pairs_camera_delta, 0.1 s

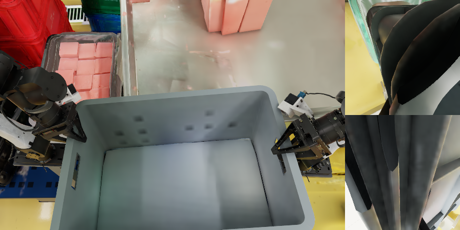R 240 83 644, -77 50 40, 62 42 66, 33. L -231 59 710, 45 61 65, 89 -28 -35, 24. Camera 938, 2 -45 -89

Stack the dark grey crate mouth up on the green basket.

R: position x=+3 y=+7 z=+23 rotation rx=+2.9 ry=-2.1 rz=+0.1 grip=-33 | L: position x=+1 y=+4 z=+3 rotation rx=+2.4 ry=-1.8 rz=-0.2 grip=-24
